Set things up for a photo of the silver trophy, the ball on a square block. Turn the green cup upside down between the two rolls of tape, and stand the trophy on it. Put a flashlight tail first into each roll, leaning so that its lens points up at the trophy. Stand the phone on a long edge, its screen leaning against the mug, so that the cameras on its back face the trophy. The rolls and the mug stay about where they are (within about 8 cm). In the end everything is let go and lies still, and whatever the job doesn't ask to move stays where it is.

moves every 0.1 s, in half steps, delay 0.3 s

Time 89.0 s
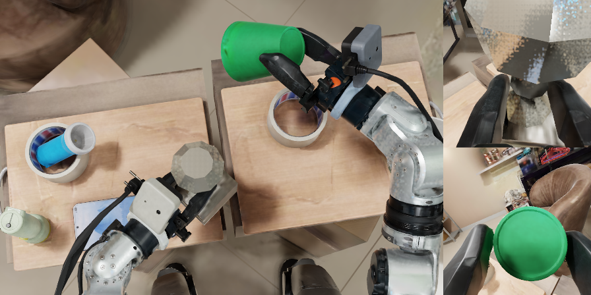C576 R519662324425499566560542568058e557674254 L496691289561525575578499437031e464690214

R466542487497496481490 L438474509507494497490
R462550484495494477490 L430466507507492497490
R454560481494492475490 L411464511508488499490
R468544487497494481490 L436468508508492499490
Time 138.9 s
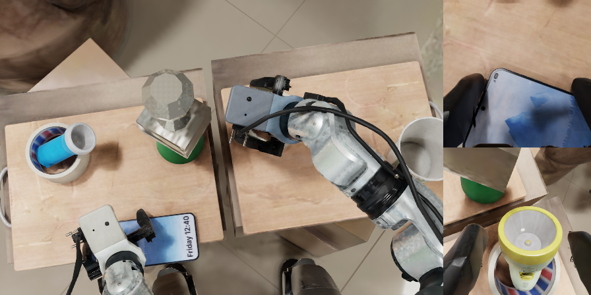C576 R510701314445574539527472592071e561661263 L460727277471573562590499544075e478693207

R494498497 L503506494
R514468476502496502500 L482482509500502500500
R536438453503494505500 L462456524504504501500
R524442427509484509500 L448440522512508504500
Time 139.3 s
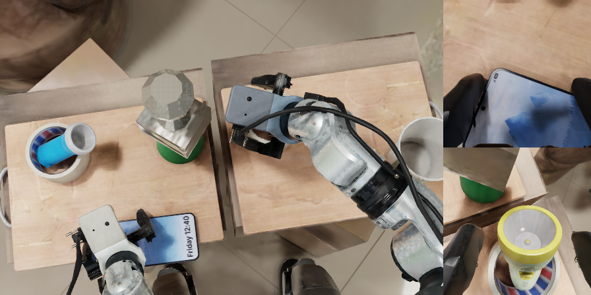C576 R510701314445574539527472592075e562661262 L460727277471573562590499544075e477692208

R493462412512474516500 L447434514521508505500
R480476422514474516500 L456442507521508505500
R479476428518474517500 L458440508525510506500
R477480424520474517500 L452436507529512509500
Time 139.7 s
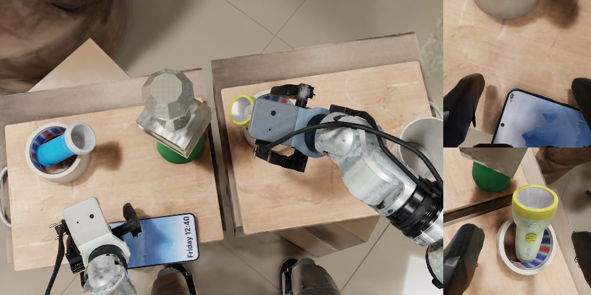C576 R517695309444573540525469592075e570660260 L455723279472573563591500541075e474692210

R482486434516478515500 L459444506527510506500
R478488436518476515500 L464446509525508506500
R478492432522474516500 L467448507523506506500
R481496440518478513500 L469456505519504505500
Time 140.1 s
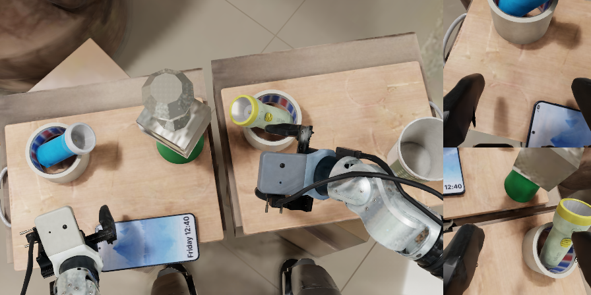C576 R515694294433565536514464592075e579663251 L447715278474565571594500534075e466690206

R475500439522478514500 L475464506516502504500
R470508435526476514500 L479468507514502504500
R476510446521480511500 L481474505510500504500
R468516448523480510500 L485480506508498503500
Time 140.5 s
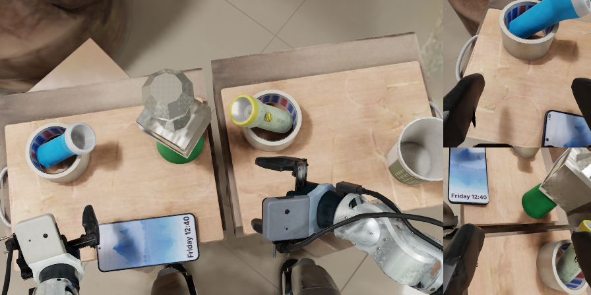C576 R512694282423555532505455589075e584665243 L443709278477556579596499529075e462688202

R462528446527482510500 L487484504508498503500
R469526453521486509500 L489484504508498503500
R462532456523486510500 L489484504506498503500
R454540458527486510500 L489484506506498503500
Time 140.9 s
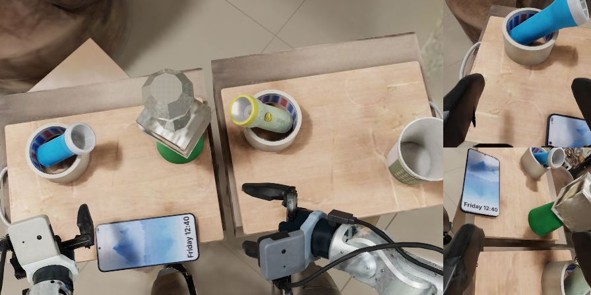C576 R508696274416545530498442582075e585668238 L441707278477554581596499528075e461688201

R461538462521488507500 L489486504
R461544466523490506500 L489486504506498503500
R452550468527492506500 L487484504506498503500
R454546469523492506500 L487484504506498503500
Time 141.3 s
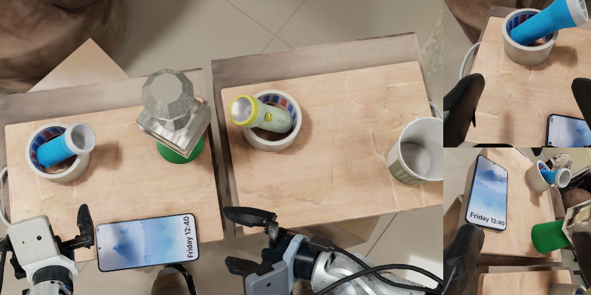C576 R503701269412537531496431573075e583672235 L441707278477554581596498528075e461688201

R460546470522492503500 L489486504506498503500
R460542472521494505500 L489486504506498503500
R458540473521492507500 L489486504506498503500
R467532477516494504500 L489486504506498503500
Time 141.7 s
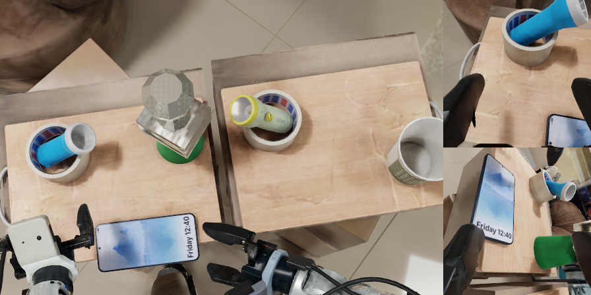C576 R495710265410529533495419559075e576678234 L441707278477554581596499528075e461688201

R473526478512494504500 L489486504506498503500
R473520476510494504500 L489488504
R475516478510494504500 L493492503
R477512478507496505500 L496494501
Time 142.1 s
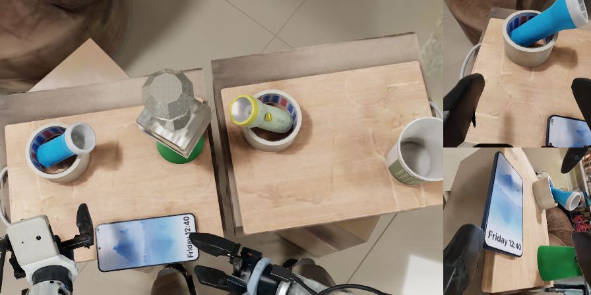C576 R490717264409523534496412548075e570682234 L441707278477553581596499528075e461688201

R479510479505496505500 L498496502
R481508481503496505500 L498496502
R479506481503496505500
R477506480503494505500
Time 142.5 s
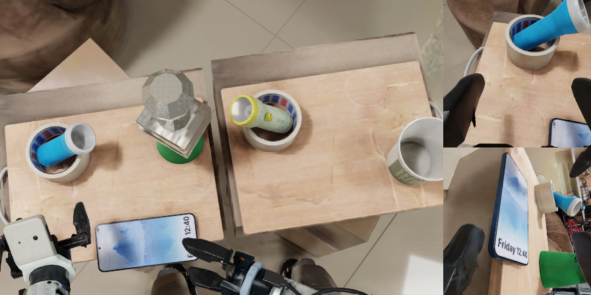C576 R488719263409521535496409542075e567683233 L440706278476552582596499529075e461688201

R479504481503494505500
R485502481
R487498480
R487494482
